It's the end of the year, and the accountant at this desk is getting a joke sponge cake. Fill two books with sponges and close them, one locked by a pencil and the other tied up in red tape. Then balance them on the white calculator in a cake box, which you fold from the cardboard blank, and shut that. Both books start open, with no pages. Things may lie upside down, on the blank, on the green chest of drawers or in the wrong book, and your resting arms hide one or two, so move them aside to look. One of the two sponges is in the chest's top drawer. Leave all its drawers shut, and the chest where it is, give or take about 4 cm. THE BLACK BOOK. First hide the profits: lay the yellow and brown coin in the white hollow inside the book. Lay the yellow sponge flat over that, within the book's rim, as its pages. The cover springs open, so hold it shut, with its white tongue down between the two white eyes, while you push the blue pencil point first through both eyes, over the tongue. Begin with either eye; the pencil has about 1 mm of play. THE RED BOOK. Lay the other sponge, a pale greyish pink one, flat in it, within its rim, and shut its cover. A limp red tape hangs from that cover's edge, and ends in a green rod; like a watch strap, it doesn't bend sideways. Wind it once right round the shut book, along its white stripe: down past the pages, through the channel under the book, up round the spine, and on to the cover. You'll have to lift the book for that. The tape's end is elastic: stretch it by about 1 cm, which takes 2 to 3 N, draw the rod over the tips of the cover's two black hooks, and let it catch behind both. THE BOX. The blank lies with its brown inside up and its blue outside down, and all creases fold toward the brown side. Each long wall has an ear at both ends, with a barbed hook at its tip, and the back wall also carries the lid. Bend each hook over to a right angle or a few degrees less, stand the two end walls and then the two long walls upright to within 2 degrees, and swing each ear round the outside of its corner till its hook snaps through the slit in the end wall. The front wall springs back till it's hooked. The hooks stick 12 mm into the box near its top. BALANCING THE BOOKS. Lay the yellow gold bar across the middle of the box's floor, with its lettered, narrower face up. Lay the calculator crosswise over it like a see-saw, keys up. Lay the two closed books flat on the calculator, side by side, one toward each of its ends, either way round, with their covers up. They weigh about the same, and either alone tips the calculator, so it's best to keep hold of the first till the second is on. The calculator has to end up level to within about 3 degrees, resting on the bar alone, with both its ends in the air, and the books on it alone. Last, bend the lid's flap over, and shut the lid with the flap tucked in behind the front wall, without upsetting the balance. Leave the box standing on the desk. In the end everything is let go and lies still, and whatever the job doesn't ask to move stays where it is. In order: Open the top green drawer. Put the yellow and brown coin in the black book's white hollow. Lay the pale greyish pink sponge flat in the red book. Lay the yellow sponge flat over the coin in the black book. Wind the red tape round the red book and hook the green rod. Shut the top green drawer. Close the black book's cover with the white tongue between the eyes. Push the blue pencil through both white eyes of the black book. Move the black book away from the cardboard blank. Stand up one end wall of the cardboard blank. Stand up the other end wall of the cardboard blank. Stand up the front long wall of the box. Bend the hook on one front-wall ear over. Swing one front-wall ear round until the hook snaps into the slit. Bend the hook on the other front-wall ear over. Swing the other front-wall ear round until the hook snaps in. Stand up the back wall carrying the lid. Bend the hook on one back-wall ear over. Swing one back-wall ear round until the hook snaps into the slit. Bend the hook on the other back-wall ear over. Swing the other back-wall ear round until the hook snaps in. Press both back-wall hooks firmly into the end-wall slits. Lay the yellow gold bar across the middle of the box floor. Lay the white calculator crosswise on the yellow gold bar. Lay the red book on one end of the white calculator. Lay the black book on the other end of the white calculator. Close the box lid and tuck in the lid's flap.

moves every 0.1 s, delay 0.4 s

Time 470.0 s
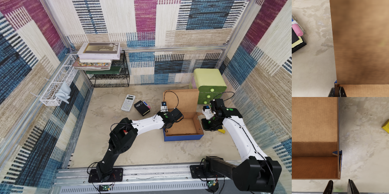C551 R590689336498599517600502503021 L526705365497574567600500505005

R500503497
R500503497
R500502497
R500502498
R501501498
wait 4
R501500508501495502500
R502498517504490504500
R505498527506483506505
R507495536510476508505
R509492546514469509500
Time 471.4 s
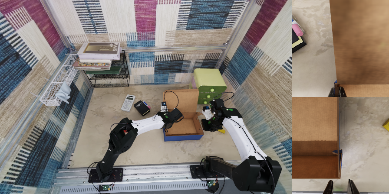C551 R590690335498599515600502504021 L526704365497574567600500505005

R510492552518463509500
R509492554521460509500
R509492554523459509500
R508491554525459509500
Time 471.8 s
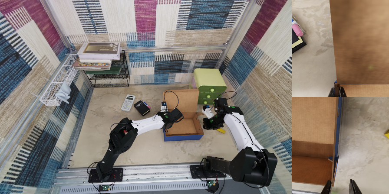C551 R593692340490598514599508515026 L526704365497574567600500505005

R508491554526459509500
R506491547525463508500
R504491540523468507500
R500490529520475506500
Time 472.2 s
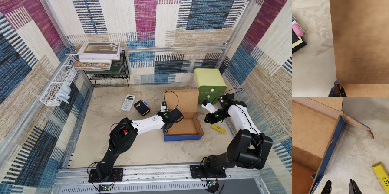C551 R598693353474594521588514546026 L526704365497574567600500505005

R498490522516481505500
R496491514511487504500
R496492510508492503500
R496493504504496502500
